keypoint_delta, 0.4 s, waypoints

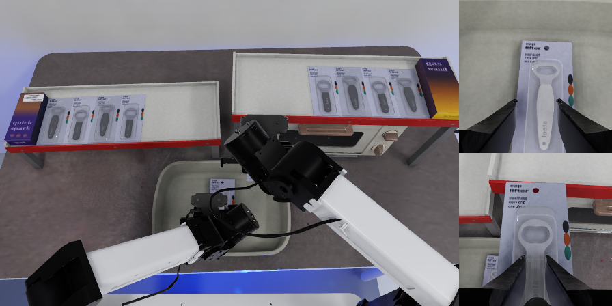R 72 589 329, 0 75 66, 100 -1 1, 18. L -29 800 279, -2 75 66, 100 1 3, 36. Camera 873, 0 88 48, 100 0 0

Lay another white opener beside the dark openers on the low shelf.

R507492510516500500480500500 L508508500504500500496500500
